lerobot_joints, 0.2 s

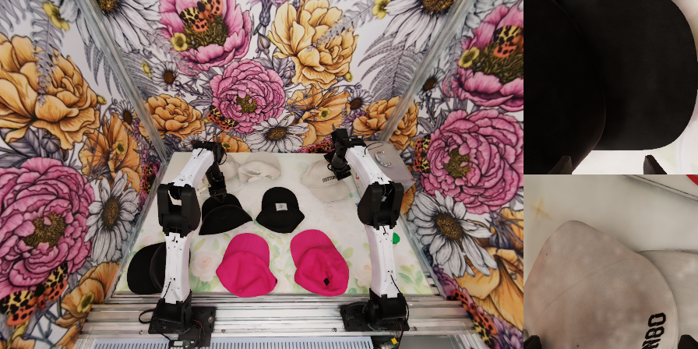R joints 4 144 139 -63 11 72, 571 -299 84, 36 -17 -92, -89 -37 -28, 91. L joints -8 136 126 -88 6 -112, 422 226 81, -14 -9 -99, 96 25 -16, 48. Camera -60 58 795, 64 -1 -76, -1 -100 0
{"right_j1.pos": 3.9, "right_j2.pos": 144.2, "right_j3.pos": 138.6, "right_j4.pos": -63.3, "right_j5.pos": 11.2, "right_j6.pos": 71.8, "right_grip.pos": 98, "left_j1.pos": -8.1, "left_j2.pos": 135.8, "left_j3.pos": 126.1, "left_j4.pos": -87.9, "left_j5.pos": 6.0, "left_j6.pos": -112.5, "left_grip.pos": 51}

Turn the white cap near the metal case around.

{"right_j1.pos": 3.9, "right_j2.pos": 145.2, "right_j3.pos": 134.7, "right_j4.pos": -60.0, "right_j5.pos": 12.2, "right_j6.pos": 71.9, "right_grip.pos": 98, "left_j1.pos": -8.1, "left_j2.pos": 133.6, "left_j3.pos": 127.3, "left_j4.pos": -86.8, "left_j5.pos": 5.4, "left_j6.pos": -112.5, "left_grip.pos": 51}
